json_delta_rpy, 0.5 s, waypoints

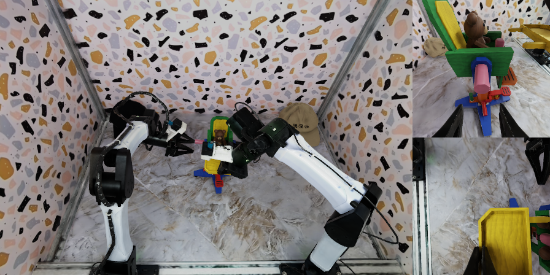R 246 1 257, 6 49 -87, 100 -8 2, 3. L 397 104 195, -6 -97 -25, -100 6 0, 42. Camera -139 70 867, 65 -3 -76, -2 -100 3

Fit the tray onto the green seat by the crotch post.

{"right": {"position": {"x": 1.1, "y": 0.7, "z": -8.2}, "rotation": {"roll": 0.6, "pitch": 0.9, "yaw": 1.3}, "grip": 0.00}, "left": {"position": {"x": 1.0, "y": -0.5, "z": -0.2}, "rotation": {"roll": 0.0, "pitch": -0.4, "yaw": -0.2}, "grip": 0.46}}
